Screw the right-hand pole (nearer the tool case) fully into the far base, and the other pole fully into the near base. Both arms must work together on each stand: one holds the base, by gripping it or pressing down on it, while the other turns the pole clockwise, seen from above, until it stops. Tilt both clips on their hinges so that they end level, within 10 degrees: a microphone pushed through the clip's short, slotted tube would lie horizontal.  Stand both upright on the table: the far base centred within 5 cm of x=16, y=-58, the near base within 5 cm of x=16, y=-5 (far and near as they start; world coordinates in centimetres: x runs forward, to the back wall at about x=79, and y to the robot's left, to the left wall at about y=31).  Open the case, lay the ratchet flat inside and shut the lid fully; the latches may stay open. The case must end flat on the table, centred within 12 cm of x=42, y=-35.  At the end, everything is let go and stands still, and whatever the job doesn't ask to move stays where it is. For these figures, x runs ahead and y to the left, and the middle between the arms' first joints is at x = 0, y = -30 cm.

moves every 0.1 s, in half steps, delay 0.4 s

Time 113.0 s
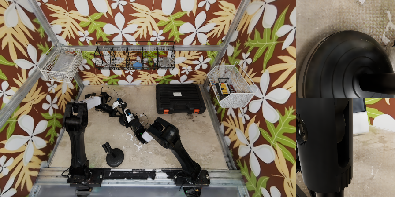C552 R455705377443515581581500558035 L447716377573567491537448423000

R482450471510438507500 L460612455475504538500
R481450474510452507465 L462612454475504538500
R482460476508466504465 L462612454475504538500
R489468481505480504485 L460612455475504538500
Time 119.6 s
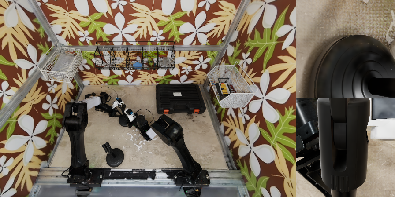C552 R452704373423514562562500578016 L446716378573568491538450422000

R500488497 L487482485486494498500
R500474497 L483472480486488498500
R503456490500500500490 L477466475488478497500
R505440484500502500490 L473458470489470495500
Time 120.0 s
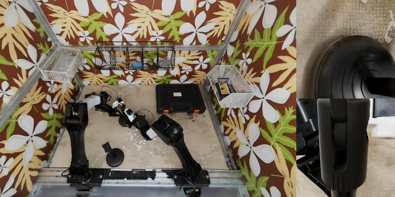C552 R452704373423514562562500578016 L446715378573568491537450422000

R515426469501506502490 L472462475492458496500
R517412458504510505490 L472468485495452496500
R519410442509514509490 L476476498495446496500
R522406435511516512490 L478480514498444497500
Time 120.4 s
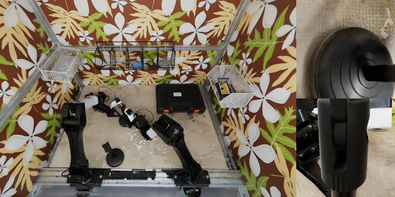C552 R453704372423516561562500578016 L442713375573567493541447426000

R518412460513516515490 L485486521498458497500
R524418461513518518490 L484490526497460500500
R530420459514520519490 L481492528498458501500
R532424455514520519490 L480496520496460501500
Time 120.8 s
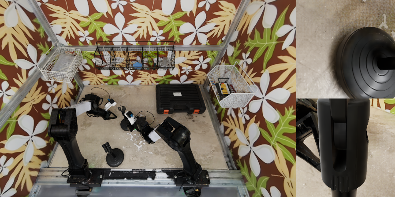C552 R456701363425524561563500578016 L438708370574567508556445438000

R524414448518518524490 L478492521498462504514
R524408448518520529490 L477490526502464506507
R526410454517522527490 L478494521501468509500
R529412452515522528490 L480496517505476511504
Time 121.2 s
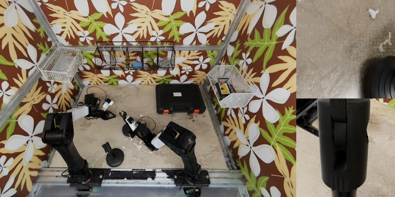C552 R460702352428528564566498575016 L436706371573565521565444449000

R531410451517524530490 L480494517509484516508
R530414456517524530490 L482496513510488517505
R532418452514524529490 L484496509511496522514
R534422451511526529490 L485498506514504527514
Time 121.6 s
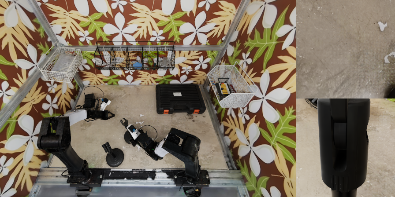C552 R464702340431528566568496573016 L434705372568566532573446458006

R534424455511526529490 L488500504514508527507
R536430454508526529490 L490500500517516530514
R541440451507528527490 L489498498516520533514
R537444463506526525490 L490500497514516529508
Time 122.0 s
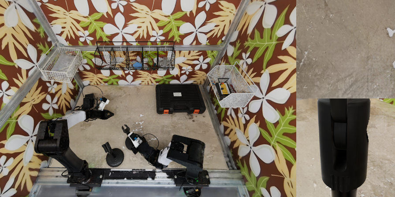C552 R468700329433526570571494570016 L432703374562568539578453458022

R534458468505526524490 L489496498516520533514
R534470475504528522490 L488490501520522538514
R534490483502526520490 L486488501520526542521
R526504488502522520490 L486484501522528544515
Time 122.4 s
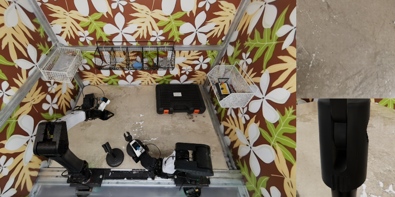C552 R472697317435523573574493567016 L431703374557571541579466448039

R520512503502522520490 L484482505522530544520
R514508509502520523490 L484484502522530544513
R507492510502522526490 L484484502520532545515
R506498508501520519490 L483486500520532545509
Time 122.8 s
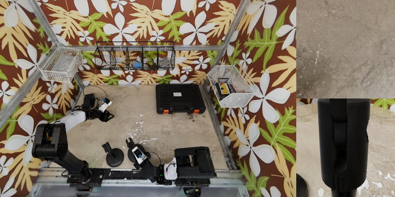C552 R475698310439521576577493563016 L430702372551576541576483437063

R507500507501522512490 L483484500518532546507
R507504507502522506490 L481484501518532546500
R507506507501522502490 L483482500517534547500
R509508506502520499490 L481482501517534547500
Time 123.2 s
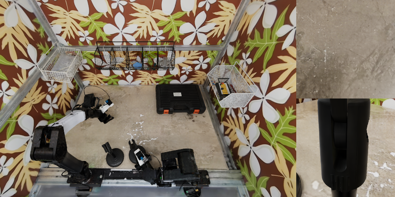C552 R476703310443518580581496558016 L428700372543580542565504425085

R509508506502516499490 L481482501516534545500
R511506505500512497490 L481482501516534545500
R511506505500510497490 L483482500513534545500
R511508505502510496490 L483480500513534545500
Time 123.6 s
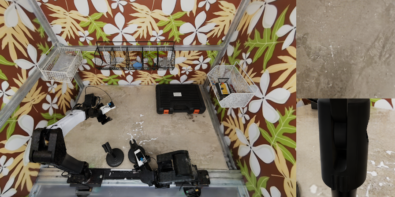C552 R476704310448515584585500553016 L427698371535583543549523416089

R511506505502508496490 L483478500511534546500
R511506505502508496490 L480478500511534546500
R511506505502508496490 L480480500510532545500
R511506505501508494490 L482480498509530543500
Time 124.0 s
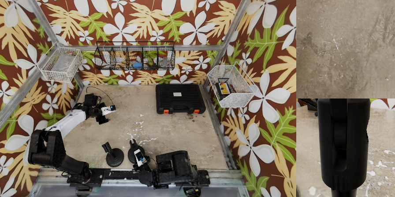C552 R476704310450515585586501550016 L425697370527586544527537411089

R511508505501508494490 L483482500506526540500
R511508505501508494490 L486482501506524535500
R511508505501508494490 L487484502504514526500
R511506505501508494490 L490486503503506518500
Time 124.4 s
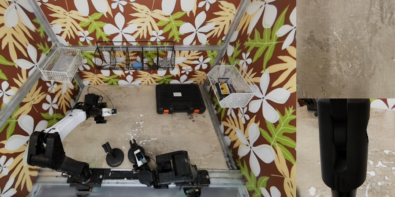C552 R476704310450515585586501550016 L424695370518588545503545411089

R511506505501508494490 L492488503501502512500
R512508503501506494490 L494488505500500507500
R512506503501506494490 L495488504502498506500
R512506503501506494490 L496488505
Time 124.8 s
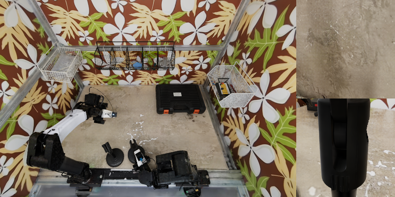C552 R476704310451515586587501550016 L423694369512588545486547413089

R512508503501506494490 L496488505
R512508503501506494490 L496490505
R511506502501506494490 L496490505
R510506503501506494490 L496490505
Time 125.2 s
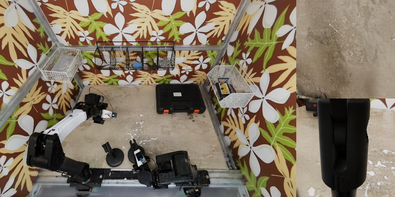C552 R476704311451515586587501549016 L422694369511588545484547413089

R512506503501506494490 L496490505
R511506502501504494490 L496490505
R511508502501504494490 L496490505
R512508503501504494490 L496490505
R512506503501504494490 L498490504
R510506503501504494490 L500492503
R510506503501504494490
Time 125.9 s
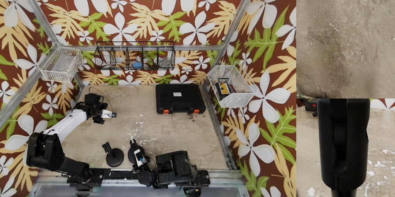C552 R476704311452515586587501549016 L422694369510588546484547413089

R511506502501504494490
R511506502501504494490
R511506502501504494490
R510506503501504494490
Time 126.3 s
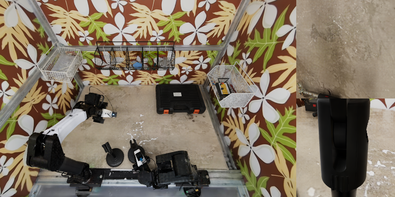C552 R476704311452515586587501549016 L422693370509588547483548414089

R512506503501504494490
R510506503501504494490
R510506503501504494490
R510506503501504494490
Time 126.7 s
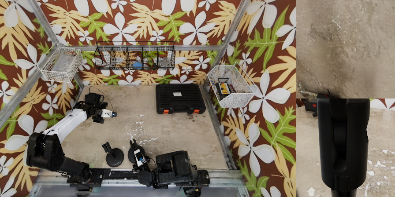C552 R476704311452515586587501549016 L422693370508588546483547413089

R510506503501504494490
R510506503501504494490
R510506503501504494490
R510506503501504494490
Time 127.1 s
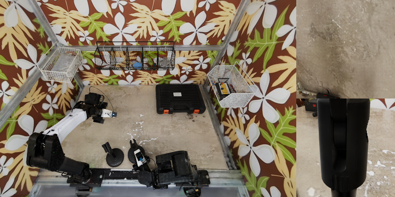C552 R476704311452515586587501549016 L422693370508588546484547413089

R510506503501502494490
R507506503
R507506503
R505498504503504500490
R505490504502504506490
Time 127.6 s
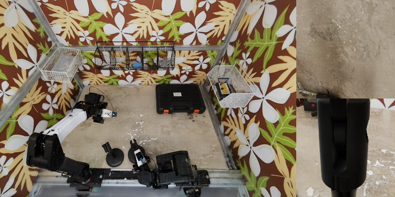C552 R476704311452515587588501548016 L422693370508588546484547413089

R504480505501506512490
R501472504502506516490
R498472504502506516540
R498474504500504517540
R494474502500502517535
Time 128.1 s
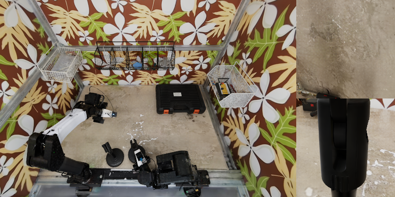C552 R477704311453515587588501547016 L422693370508588546484547413089

R493474500500500517507
R493474500500500517500
R493474500500500517500
R492476499499500516500
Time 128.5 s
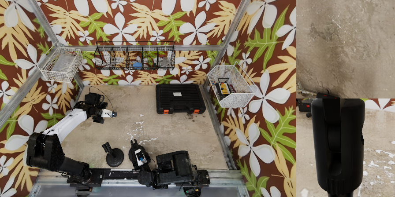C552 R478703311455514588589500545055 L422693370508588546484547413089

R490476500499500516500
R498476484495498511500
R505476469491496504500
R516472454483492500500
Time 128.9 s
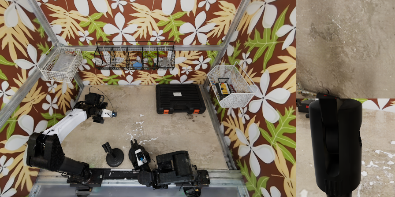C552 R478703311456514588589500545060 L422693370508588546484547413089

R528478450477494492500
R547488463470498479500
R560498474468502469500
R573498499465508466500
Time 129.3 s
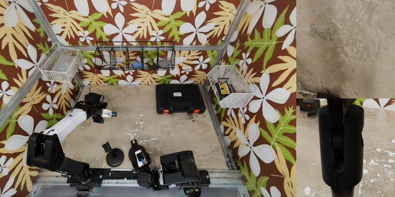C552 R478701308454516587589502546060 L422693370508588546484547413089

R583502516464510464500
R570510518472508471500
R565506529474512474500
R559498537475512479500
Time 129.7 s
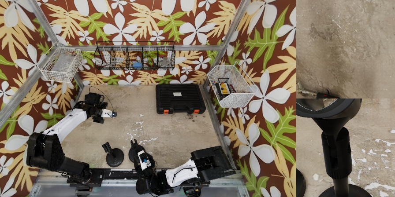C552 R484695303454530584588505547060 L422693370508588546484547413089

R557484545477516485500
R554476550476514490494
R549480551476512490494
R546482553477510489500
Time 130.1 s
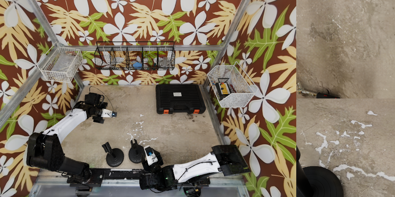C552 R496695307466547582591496541060 L422693370508588546484547413089

R519484533483500493500
R511488536483498497500
R511488549483498500500
R518486566481504501500
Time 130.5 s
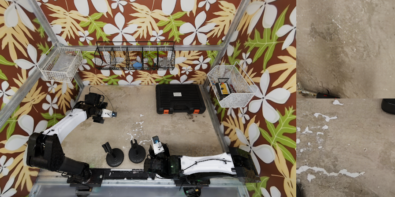C552 R509693317481557580596493528055 L422693370508588546484547413089

R507484574484502505500
R495486578484498509500
R489492584485498511500
R477486564495492514500
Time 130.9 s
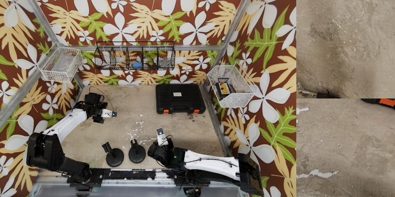C552 R518695324493566575597488520055 L422693370508588546484547413089

R472482570497492517500
R476482579498494518500
R487484601498500518500
R481480583503496518500
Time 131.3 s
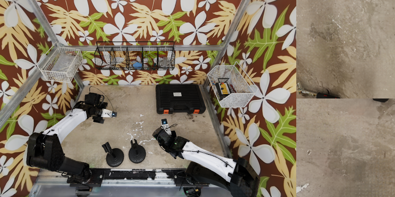C552 R526698335503575566598486511055 L422693370508588546484547413089

R478478585507494520500
R481478593507496520500
R490482609505500521500
R486480589508498519500
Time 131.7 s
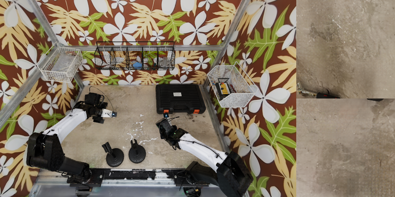C552 R529701343506581559599488507055 L422693370508588546484547413089

R483484589510496517500
R483486589510496517500
R486490597510498517500
R489484580513496515500
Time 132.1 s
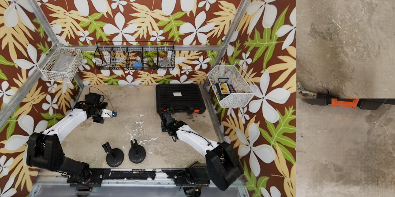C552 R532703353506584554600491503055 L422693370508588546484547413089

R483484569516494515500
R478484565517492513500
R480486568517494513500
R482486567517494513500
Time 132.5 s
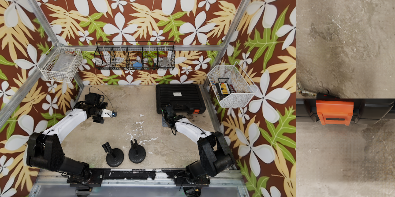C552 R534706361505587550600494500055 L422693370508588546484547413089

R482480560518494512500
R479480557518494512500
R478482555517494510500
R480484554517494510500
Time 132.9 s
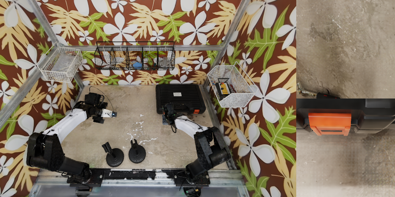C552 R534709365504587549600496499055 L422693370508588546484547413089

R483486554517494510500
R483484552519494509500
R481480548519492509500
R481476546519492509500
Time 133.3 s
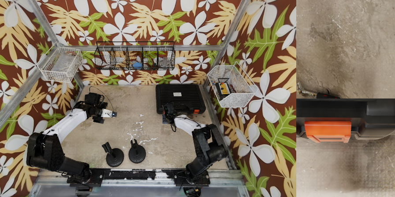C552 R534711367503587549600497499055 L422693370508588546484547413089

R482474543517494510500
R482476540516494508500
R484476539516494508500
R484476539516494508500
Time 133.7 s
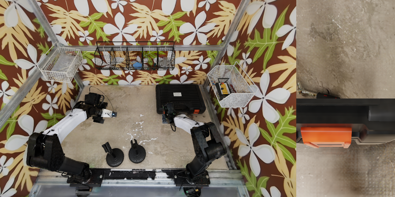C552 R534712369503587549600497499055 L422693370508588546484547413089

R484476539516494508500
R484476539516494508500
R484476539516494508500
R484478536515494507500
R487482529512496506500
R491488519508498504500
R494492512
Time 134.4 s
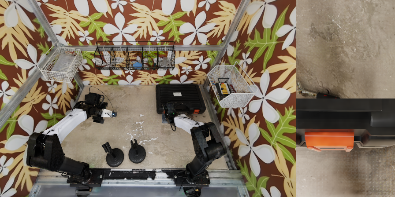C552 R534712370502586551600498499055 L422693370508588546484547413089

R497494510
R497494510
R497494510
R497494510
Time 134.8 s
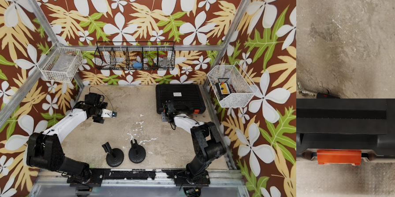C552 R532710373499584554600501501055 L422693370508588546484547413089

R497494510
R497494507
R498496504
R500498503
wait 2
R500502507502490499492
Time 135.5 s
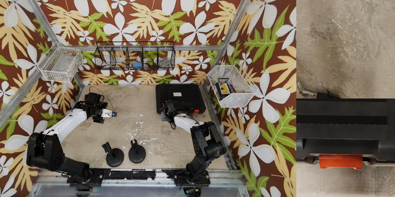C552 R532710373498583555600501501054 L422693370508588546484547413089

R501504514504482499492
R500506524506474501491
R499508530507470500495
R495506528504472499500
R491502529504476499500
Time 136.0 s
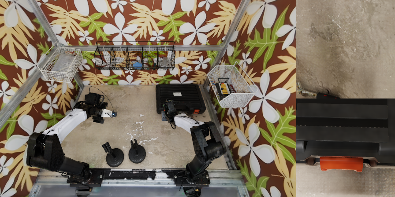C552 R532710374497583556600501503049 L422693370508588546484547413089

R488494528506482501500
R489490525508490501500
R492486523508494501500
R491480529512498503500
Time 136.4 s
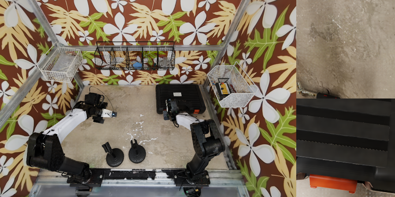C552 R534711378492582556599501514043 L422693370508588546484547413089

R491474531514498502500
R490470534517498503500
R490470534517498503500
R490470534517498503500
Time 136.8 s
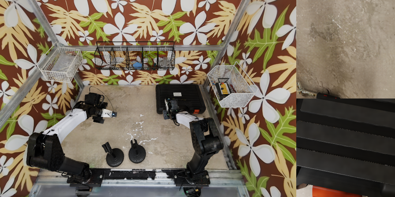C552 R533712380489583555598500518043 L422693370508588546484547413089

R483468534516496505500
R475466533517494507500
R462464533518490512500
R449460532521486515500
R440458533520484518500
R433454534521482519500
R426452534522482521500
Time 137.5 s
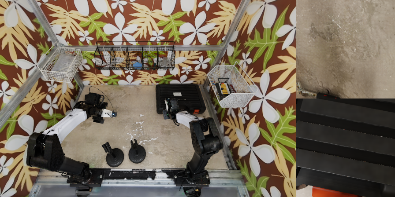C552 R533712380489583555598500518043 L422693370508588546484547413089

R423450533522480521500
R416448534522478524500
R407446532523476525500
R411446530523476525500
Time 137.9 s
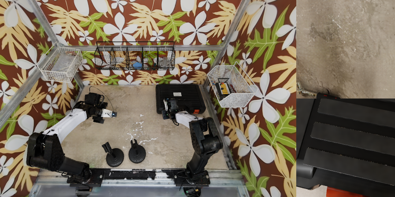C552 R530712380485583555598503521043 L422693370508588546484547413089

R416448526522478524500
R421458517516478523500
R424466508512478523500
R425478495505478521500
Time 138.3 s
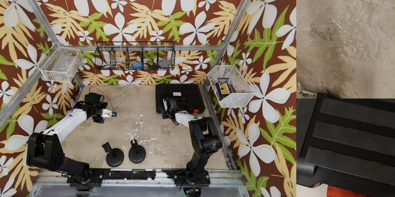C552 R529712381484582555597504522043 L422693370508588546484547413089

R427490484500478520500
R427502471494476519500
R431514459486476518500
R433526448480476517500
R433538435475476516500
R435546424471482514500
R435554414466488515500
R436558408465496513500
R437560402467502512500
R438560404467496512500
R444554409468492513500
R497522462485504503500
